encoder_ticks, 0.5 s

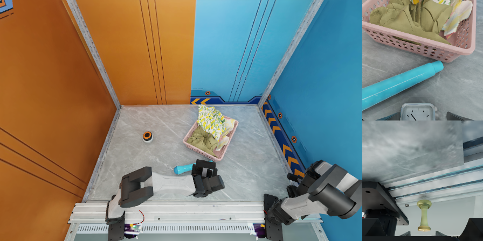R joints -124 86 41 -73 14 -25, 1 -475 64, -48 21 -85, -37 -93 -2, 40. L joints 0 120 83 -24 -44 -55, 183 -56 40, 75 -19 -63, -22 -98 4, 74. Camera -107 62 879, 64 1 -77, 0 -100 -1
636,3031,2515,1215,2203,1761,40,2047,3418,2990,1773,1545,1417,74

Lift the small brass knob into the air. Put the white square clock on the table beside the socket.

624,3032,2483,1262,2209,1749,40,2048,3449,2996,1754,1551,1424,74
